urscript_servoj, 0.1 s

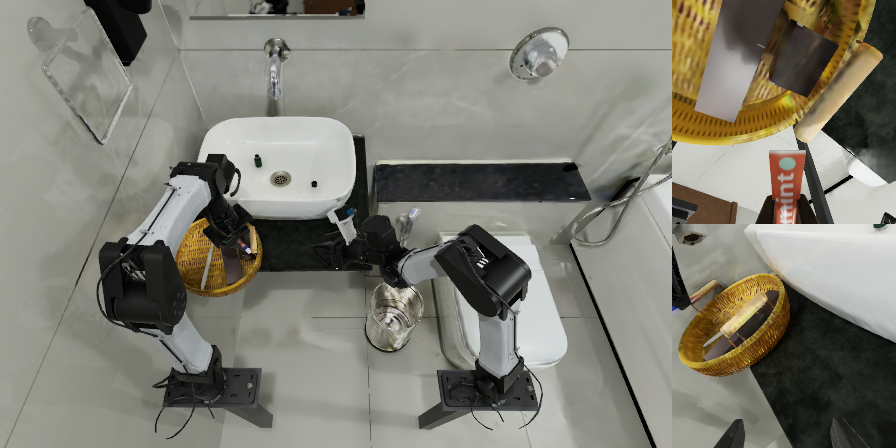R joints 41 114 50 44 -26 17, 328 74 96, 34 89 -31, 78 -45 -42, 52. L joints -4 97 81 -75 10 -49, 299 260 141, -3 -17 -98, 70 -70 11, 13. Camera -151 20 905, 56 1 -83, 1 -100 -1
servoj([0.7143, 1.9880, 0.8686, 0.7630, -0.4576, 0.2925]) # right
rq_move(116) # right
servoj([-0.0713, 1.6915, 1.4212, -1.3149, 0.1778, -0.8500]) # left
rq_move(220) # left

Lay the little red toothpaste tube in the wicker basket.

servoj([0.7088, 2.0623, 0.8105, 1.0383, -0.4728, 0.1868]) # right
servoj([-0.0168, 1.6620, 1.3374, -1.3156, 0.0102, -0.5648]) # left
rq_move(255) # left
